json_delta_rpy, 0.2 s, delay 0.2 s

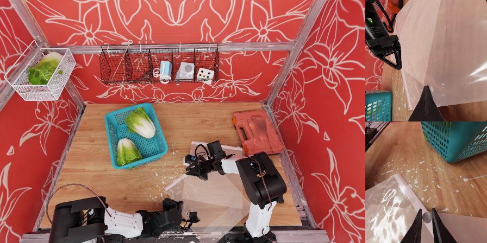R 294 -69 20, 5 81 -59, 100 -8 -2, 20. L 149 -30 18, 62 -48 -62, -73 -7 -68, 0. Camera -92 -48 913, 61 0 -79, -1 -100 -1

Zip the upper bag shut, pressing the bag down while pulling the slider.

{"right": {"position": {"x": 14.8, "y": -20.6, "z": 0.3}, "rotation": {"roll": 0.0, "pitch": -0.3, "yaw": -0.1}, "grip": 0.00}, "left": {"position": {"x": 0.4, "y": 0.4, "z": -0.1}}}
